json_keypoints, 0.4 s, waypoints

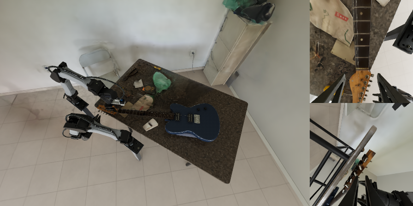R 9 28 27, 94 34 -9, -13 58 80, 16. L 132 -86 113, 15 -29 -95, -89 -45 0, 70. Camera -112 -614 988, 43 30 -85, 58 -82 1
{"right": {"points": [-103.8, -12.1, 37.9, 11.2, 17.7, 12.9, 6.3, 38.8, 42.1]}, "left": {"points": [114.5, -50.9, 226.1, 92.2, -105.7, 112.4, 172.7, -65.5, 112.9]}}

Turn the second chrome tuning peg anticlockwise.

{"right": {"points": [-109.4, -15.0, 40.1, 4.6, 19.3, 16.5, -1.0, 39.2, 45.7]}, "left": {"points": [111.9, -49.9, 232.3, 89.3, -105.2, 118.9, 170.3, -64.7, 119.1]}}
